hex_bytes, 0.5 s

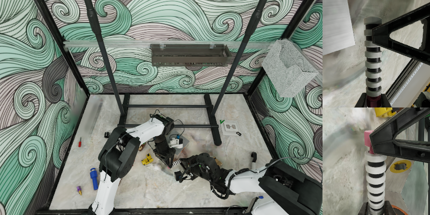R 113 802 296, -60 59 54, -12 -73 67, 17. L 44 778 273, 31 80 -51, 60 -58 -55, 15. Camera 844, 1 78 63, 100 -1 0

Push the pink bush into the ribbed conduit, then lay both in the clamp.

8017FC8007FE7FF803FFF81C7F67FE7FA82C825B03
